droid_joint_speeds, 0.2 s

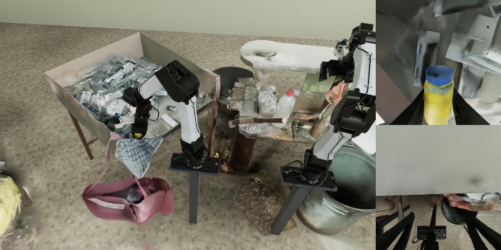R joints -12 77 97 -85 -5 -12, 269 -276 303, 44 -1 -90, 1 -100 1, 95. L joints 60 98 53 -39 -18 -42, 102 511 19, -22 23 -95, 96 23 -17, 47. Camera -635 168 909, 68 10 -72, 15 -99 0

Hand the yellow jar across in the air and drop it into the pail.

[0.00, 0.00, 0.00, 0.00, 0.00, 0.00, 0.00, -0.01, 0.00, -0.01, 0.02, -0.02, -0.02, 0.99]
